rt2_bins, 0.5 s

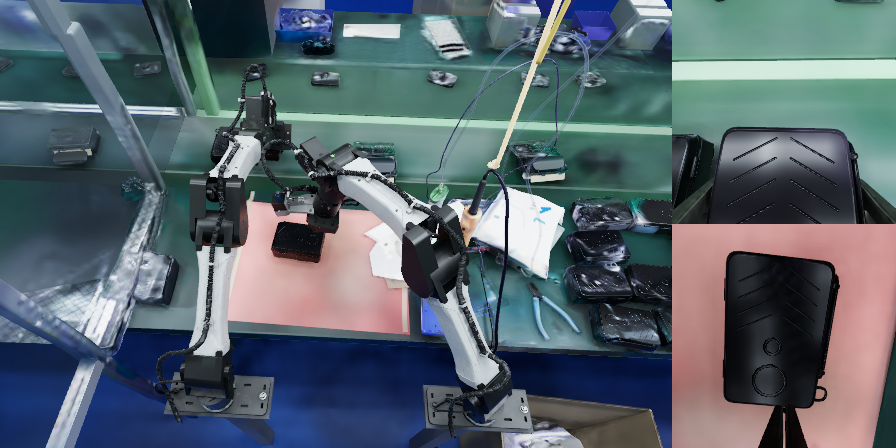R 360 87 87, 2 25 -97, 100 0 2, 3. L 678 241 69, 76 1 -65, -1 -100 -2, 88. Camera -164 23 891, 56 2 -83, 5 -100 1

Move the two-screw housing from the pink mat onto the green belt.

0 129 129 127 127 129 128 255 128 128 128 128 128 128 32
